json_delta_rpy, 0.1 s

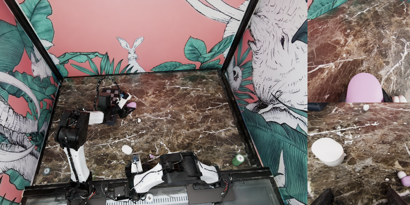R 114 61 21, 85 3 -52, 3 -100 0, 73. L 432 86 66, 42 -78 -47, -86 -50 7, 40. Camera -166 -9 986, 56 -4 -83, -7 -100 -1

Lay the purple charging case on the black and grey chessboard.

{"right": {"position": {"x": 0.1, "y": 0.3, "z": 0.6}, "rotation": {"roll": -0.1, "pitch": 0.2, "yaw": -0.1}, "grip": 0.79}, "left": {"position": {"x": 7.0, "y": 11.2, "z": 1.2}, "rotation": {"roll": -0.1, "pitch": 0.0, "yaw": 2.1}, "grip": 0.36}}
